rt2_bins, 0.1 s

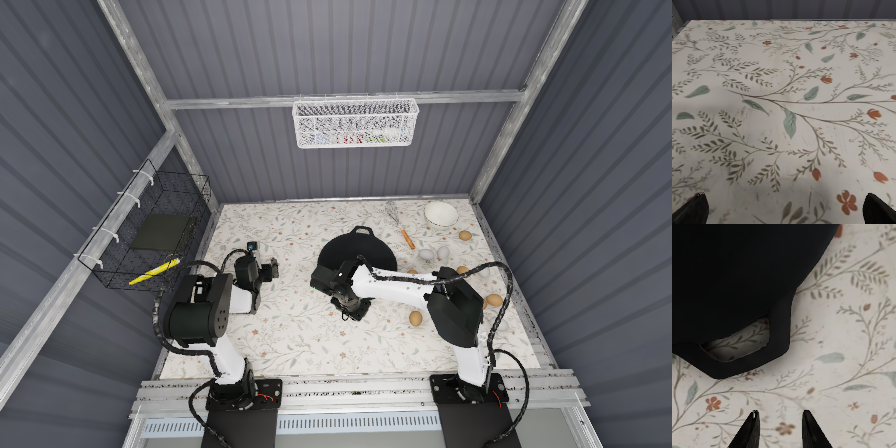R 211 -1 64, 14 -11 -98, -61 -79 1, 26. L 404 318 56, 88 7 -48, 7 -100 -2, 93. Camera -132 45 890, 64 0 -77, -2 -100 -2

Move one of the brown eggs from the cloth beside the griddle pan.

0 134 118 128 129 128 121 172 128 128 128 128 128 128 0
